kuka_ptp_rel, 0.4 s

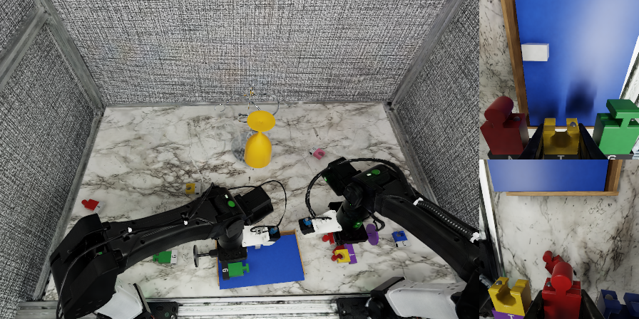R joints 26 76 55 -72 -5 -69, 167 -208 103, -9 5 -99, 99 8 -9, 32. L joints -58 91 65 -61 2 25, 142 61 91, -1 -5 -100, -99 -11 2, 30. Camera -92 49 844, 57 -1 -82, -2 -100 0

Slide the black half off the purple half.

R: PTP_REL {A1 0.41, A2 -0.02, A3 0.06, A4 -0.02, A5 0.31, A6 0.52}
R: GRIP(0.0)
L: PTP_REL {A1 0.09, A2 -0.08, A3 -0.26, A4 0.32, A5 0.41, A6 -0.03}
L: GRIP(0.0)
